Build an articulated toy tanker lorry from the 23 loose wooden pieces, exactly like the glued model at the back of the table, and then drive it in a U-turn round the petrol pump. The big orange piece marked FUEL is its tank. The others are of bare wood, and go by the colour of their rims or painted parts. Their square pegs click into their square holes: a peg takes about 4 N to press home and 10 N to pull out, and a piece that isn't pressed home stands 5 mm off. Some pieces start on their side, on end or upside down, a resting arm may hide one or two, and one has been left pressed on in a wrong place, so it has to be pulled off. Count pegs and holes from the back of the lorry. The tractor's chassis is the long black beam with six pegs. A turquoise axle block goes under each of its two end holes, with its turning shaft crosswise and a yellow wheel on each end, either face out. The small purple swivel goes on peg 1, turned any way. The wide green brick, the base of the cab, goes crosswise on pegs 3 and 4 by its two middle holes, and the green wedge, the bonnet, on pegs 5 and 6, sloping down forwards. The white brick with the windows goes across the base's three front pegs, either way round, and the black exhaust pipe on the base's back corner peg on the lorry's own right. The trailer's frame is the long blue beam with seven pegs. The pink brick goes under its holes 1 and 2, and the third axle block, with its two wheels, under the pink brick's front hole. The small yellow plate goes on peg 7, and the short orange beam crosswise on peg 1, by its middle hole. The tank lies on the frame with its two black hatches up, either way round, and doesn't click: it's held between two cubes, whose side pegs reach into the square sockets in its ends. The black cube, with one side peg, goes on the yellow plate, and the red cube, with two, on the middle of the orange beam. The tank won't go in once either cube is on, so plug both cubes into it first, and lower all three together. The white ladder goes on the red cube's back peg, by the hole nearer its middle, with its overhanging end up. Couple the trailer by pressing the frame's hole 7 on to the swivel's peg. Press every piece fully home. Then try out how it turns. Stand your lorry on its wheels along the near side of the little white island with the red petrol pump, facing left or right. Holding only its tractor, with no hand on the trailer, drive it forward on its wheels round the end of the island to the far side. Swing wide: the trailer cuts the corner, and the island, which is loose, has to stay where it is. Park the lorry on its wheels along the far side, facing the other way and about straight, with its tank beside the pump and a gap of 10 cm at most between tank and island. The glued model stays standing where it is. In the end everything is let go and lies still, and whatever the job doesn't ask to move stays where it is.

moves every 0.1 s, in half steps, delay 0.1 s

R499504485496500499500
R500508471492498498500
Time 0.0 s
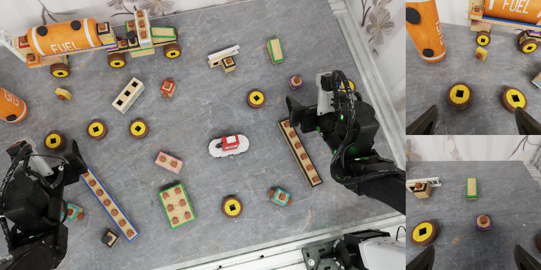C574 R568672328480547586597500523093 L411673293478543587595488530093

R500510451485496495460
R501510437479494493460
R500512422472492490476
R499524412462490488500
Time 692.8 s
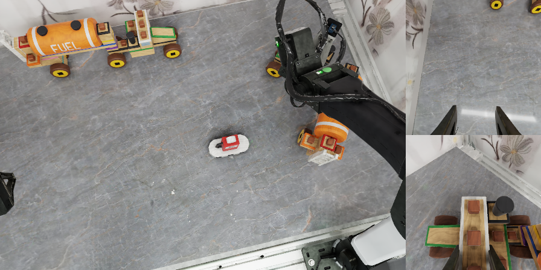C574 R568664345537568563587499450031 L407635269485586548595499532046

R397500502496420501490
R396500498496420499490
R398500490496420499490
R397500486496420499490
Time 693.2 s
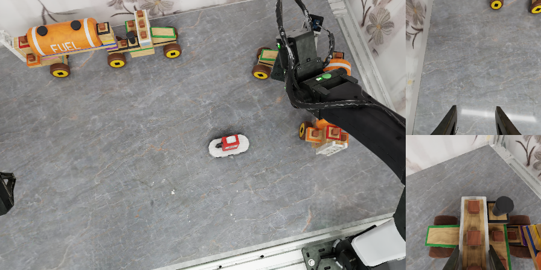C574 R559664348519568570597499475031 L407635269485586548595499532046

R396500478496418499490
R398500472497418497490
R397500464497418497490
R397500457498418498490
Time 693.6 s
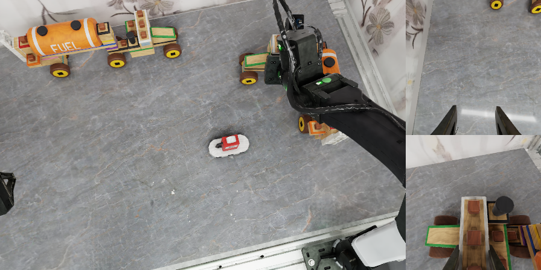C574 R550664348499569572600499502031 L407635269485586548595499532046

R389500447498424498490
R382502440498432498490
R379502435498446498490
R381500434498460500490
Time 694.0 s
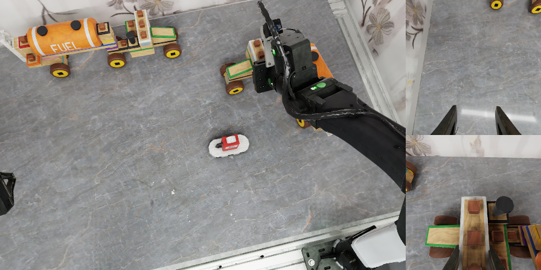C574 R537664344481569569596499527031 L407635269485586548595499532046

R393502438498472500490
R411500446498480500490
R429502458498486500490
R445500470498490500490
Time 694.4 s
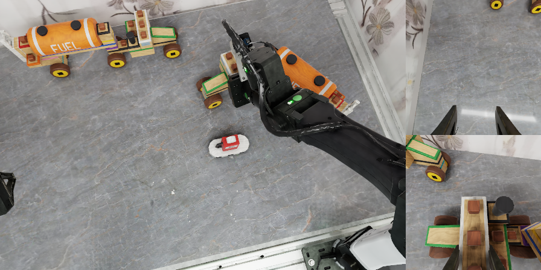C574 R522664336472570566592499539031 L407635269485586548595499532046

R454500476498494500490
R457500481
R461500483500494500490
R466500487500494500490
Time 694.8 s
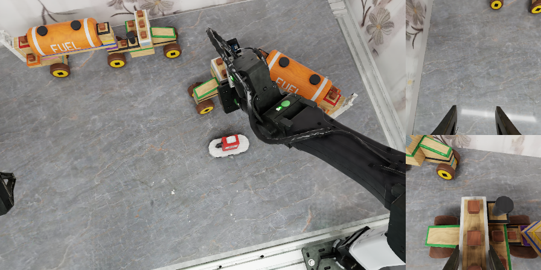C574 R517664333472570566592500539031 L407635269485586548595499532046

R470500487500494500490
R470500487500492500490
R466500487500492500490
R466500487500492500490
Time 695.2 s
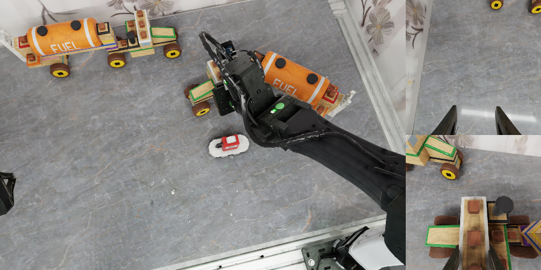C574 R515664332473570566592499539031 L407635269485586548595499532046

R468500489500492500490
R475500491500492500490
R479500493500492500490
R481500494500492500490
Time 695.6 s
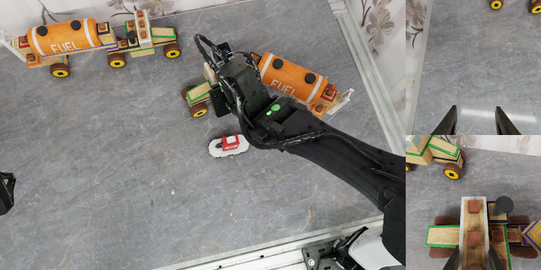C574 R513664331473570566592499539031 L407635269485586548595499532046

R481500494500492500490
R481500494500492500490
R481500494500492500490
R485500495500492500490
R489500496
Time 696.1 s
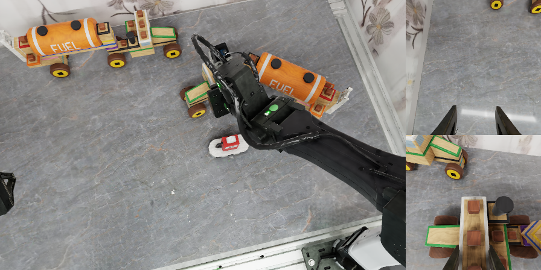C574 R512664331472570565592499540031 L407635269485586548595499532046

R494500499
hold
hold
hold
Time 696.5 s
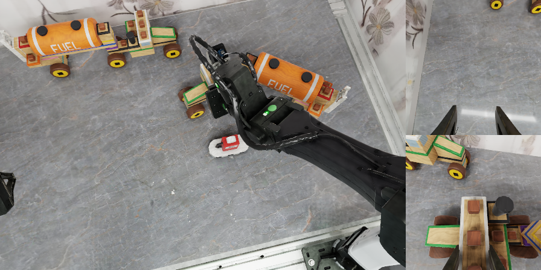C574 R511664331471570565591499541031 L407635269485586548595499532046

hold
hold
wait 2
R487502493
R474502486
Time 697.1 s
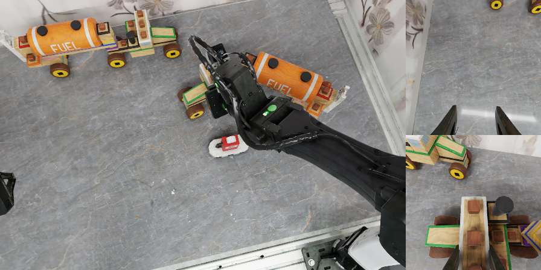C574 R511664331471570565591499542031 L407635269485586548595499532046

R450502475
R430502464
R422502461500506500490
R426502462500510500490
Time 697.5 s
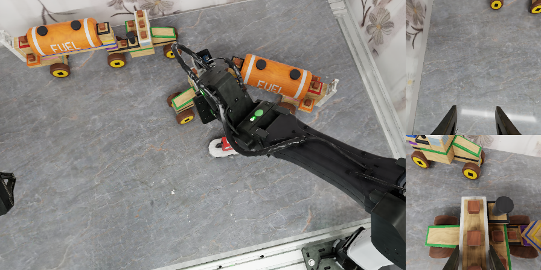C574 R501664327468570563589499546031 L407635269485586548595499532046

R460502477502514500490
R465502482502522500490
R462502486500528500490
R473502492500528500490
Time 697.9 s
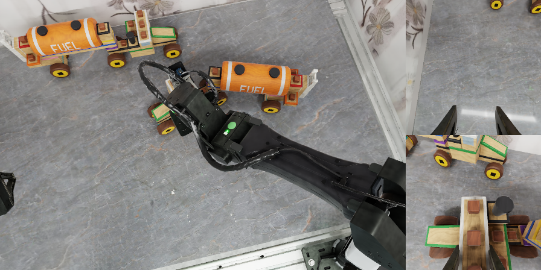C574 R490664320467570563588499547031 L407635269485586548595499532046

R463502490502534502490
R462502494503542503490
R455502499502548500490
R457502499504548501490
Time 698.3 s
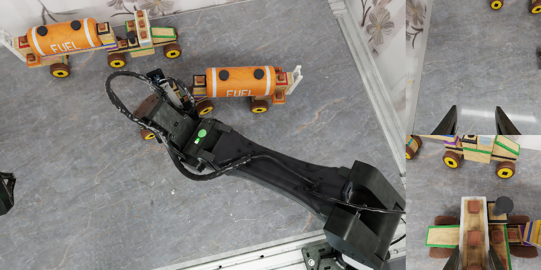C574 R479664316472571564591499541031 L407635269485586548595499532046

R475502503504544501490
R494502511504540501490
R505502513502536500490
R507502514504532501490
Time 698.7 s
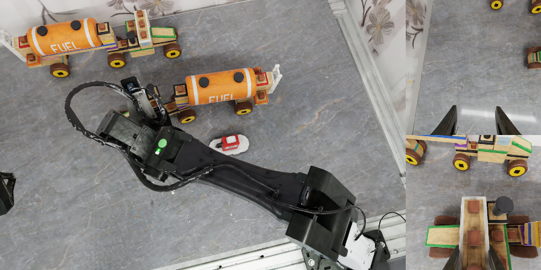C574 R468664313478571567595499532031 L407635269485586548595499532046

R509502514504528501490
R511502515504526501490
R507502514506522501490
R505504513506520501490
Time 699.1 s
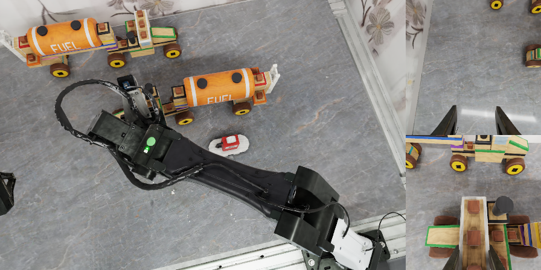C574 R466664313482572567596499527031 L407635269485586548595499532046

R503502513506520501490
R503502515506518501490
R509504514506518501490
R515504516506518501490
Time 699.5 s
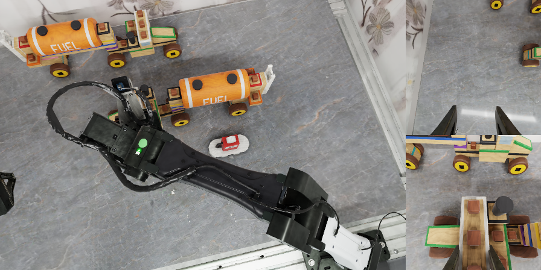C574 R463664312483572568597499525031 L407635269485586548595499532046

R519504518506518501490
R519504518506518501490
R519504518506518501490
R519504518506518501490
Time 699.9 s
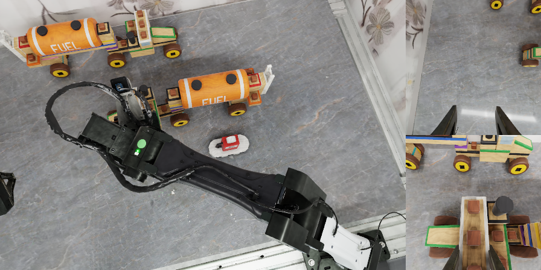C574 R463664312483571568597499525031 L407635269485586548595499532046

R517502516504516501490
R514502513504512501490
R510502508502506498490
R509502506
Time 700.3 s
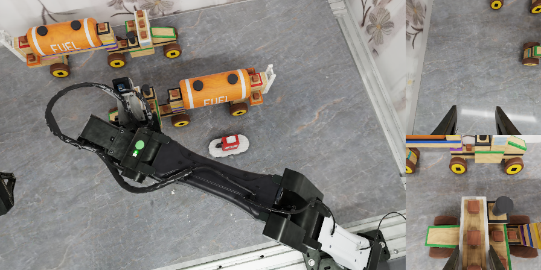C574 R464664313486570570598499521031 L407635269485586548595499532046

R509502506
R507502506
R505502505
R505502505
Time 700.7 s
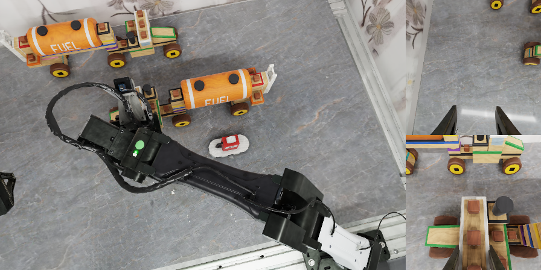C574 R464664313487570570598499519031 L407635269485586548595499532046

R503500505
R503500505
R503502503
R503500503
R503502503
R503502503
R503502503
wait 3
R502502502500500500516
R502502502500500500516
R502500502500500500514
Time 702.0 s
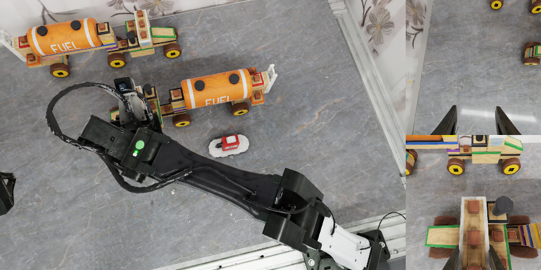C574 R465665314488570571598498518038 L407635269485586548595499532046

R489492494
R483490486497494505500
R483492486497494505500
R483482484497496505500
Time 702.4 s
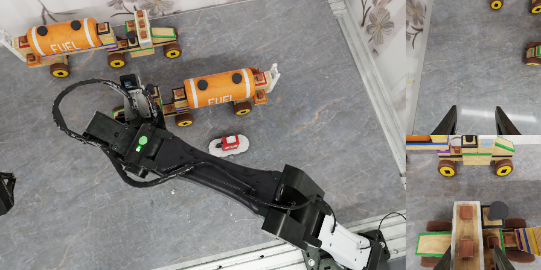C574 R468665316491569572599496516046 L407635269485586548595499532046

R484474480497494505500
R485464476497496505500
R488458471497496505500
R488452469497496505500
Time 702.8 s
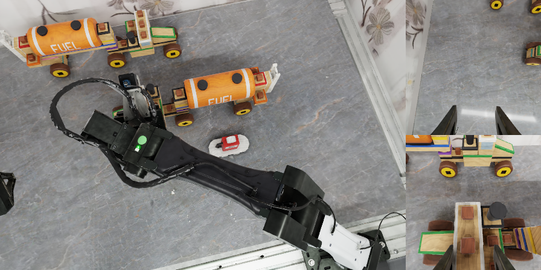C574 R467663315491569572599496516046 L407635269485586548595499532046

R490452469499496506500
R493460474499498506500
R494464480498498508500
R493462486500498510500
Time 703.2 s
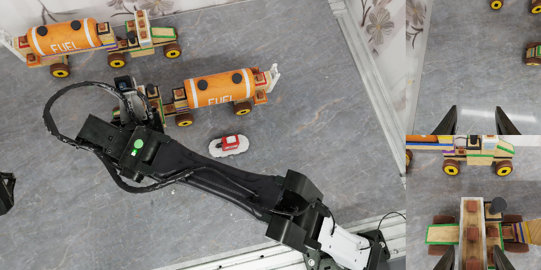C574 R467662313491570571598494518046 L407635269485586548595499532046

R490460490500500510500
R490460490500500510500
R490460490502498511500
R492474488500498508500
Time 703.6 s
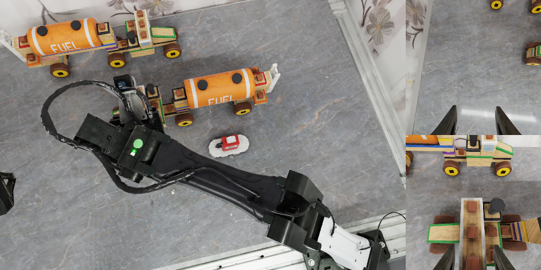C574 R467660312491570571598495517046 L407635269485586548595499532046

R494482489499498506500
R495482493501498506500
R498488498
R500492500
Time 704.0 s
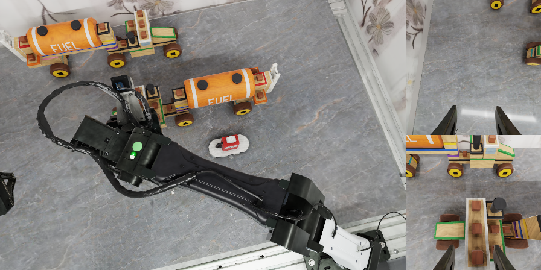C574 R466658311489570571598498518046 L407635269485586548595499532046

hold
R498506502
R500506502
R500506502
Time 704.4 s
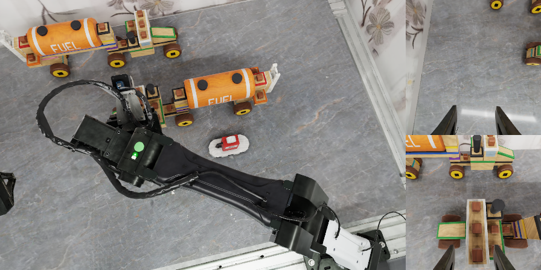C574 R466656311487569571598499518046 L407635269485586548595499532046

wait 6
R509492496498502498500
R516480491
R545472489495502495500
R570462488495502495500
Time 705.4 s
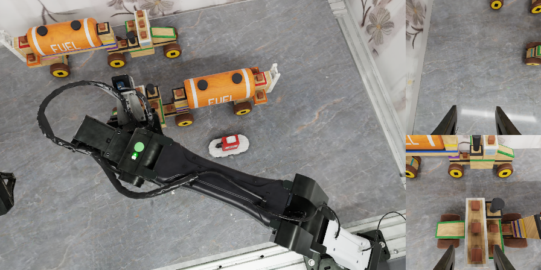C574 R466657311488570570598498518046 L407635269485586548595499532046

R592458491493504496500
R595460498493504496500
R591470507493504496500
R590484509491504494500
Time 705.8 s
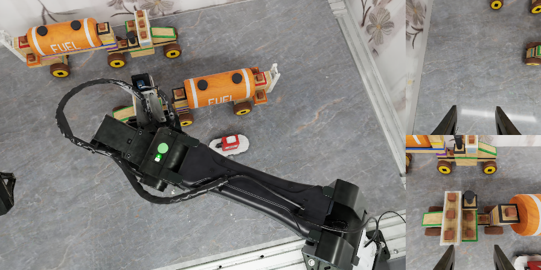C574 R479651308490573568598497517046 L407635269485586548595499532046

R589492505489502494500
R587492502489500494500
R589488503489500496500
R589486503489500496500
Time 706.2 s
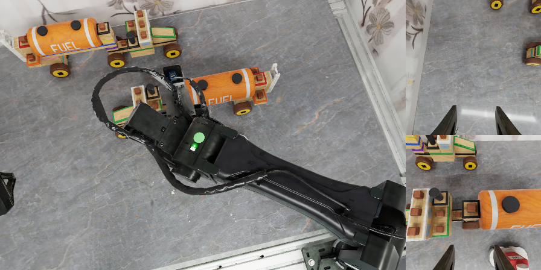C574 R494649309495576564599494515046 L407635269485586548595499532046

R591486503489500496500
R592490501489498494500
R593494497487498493500
R593496495487496493500
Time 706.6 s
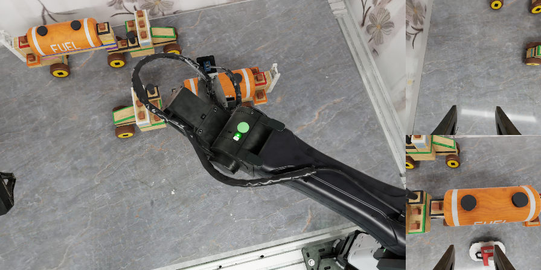C574 R508646310496579561599495513046 L407635269485586548595499532046

R593496495487496493500
R593496495487496495500
R591494495487496495500
R591496493487496495500
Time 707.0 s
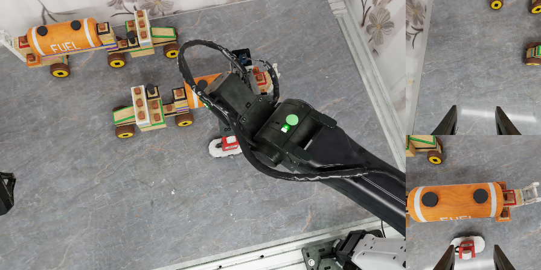C574 R523644310497582558599495512046 L407635269485586548595499532046

R591498493487494495500
R590498491486494497500
R590498491488492497500
R588498490490492498500
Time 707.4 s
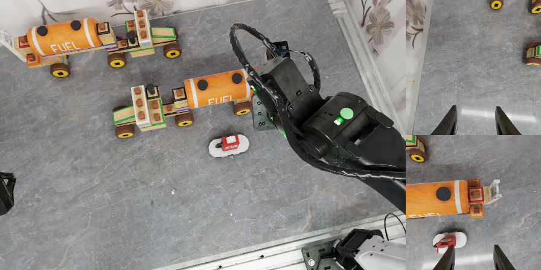C574 R539641311497584555599496511046 L407635269485586548595499532046

R586498490490492498500
R584496491490492498500
R582496491490490500500
R582498489490490500500
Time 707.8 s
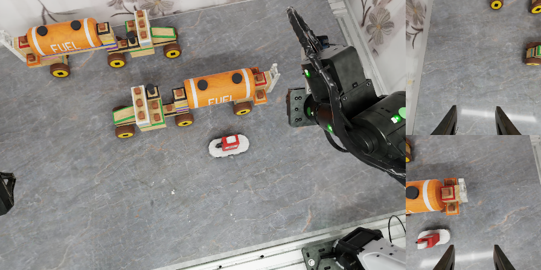C574 R554639311497584553599497510046 L407635269485586548595499532046

R580498489492488500500
R574498487492488500500
R562500489492488500500
R549502490492488500500
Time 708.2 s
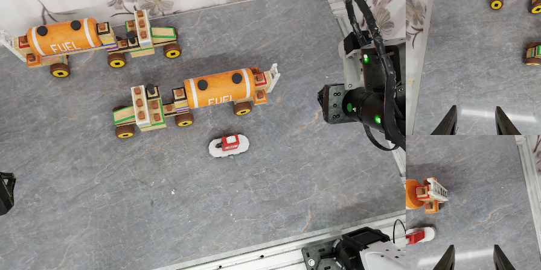C574 R569636311497585553600498509046 L407635269485586548595499532046

R537504490494488501500
R531502490494488501500
R524500491496490501500
R514502491496492501500
